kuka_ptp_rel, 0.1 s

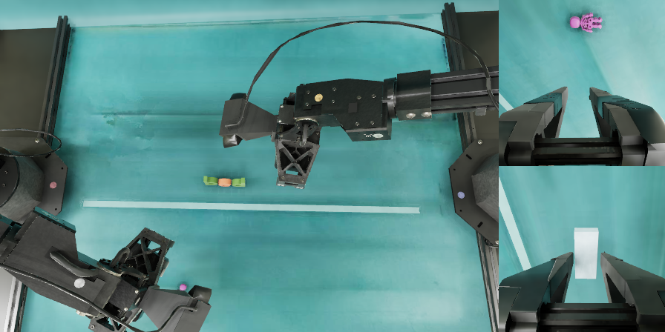R joints -8 18 11 -1 61 0, 58 -62 69, 0 0 -100, 99 -14 0, 20. L joints -29 4 29 0 58 -3, -161 182 79, 0 1 -100, -90 44 0, 17. Camera -137 11 692, 27 1 -96, 0 -100 -1

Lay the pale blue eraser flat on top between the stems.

R: PTP_REL {A1 0.34, A2 2.45, A3 -3.92, A4 0.04, A5 1.36, A6 -0.78}
R: GRIP(13.3)
L: GRIP(17.8)
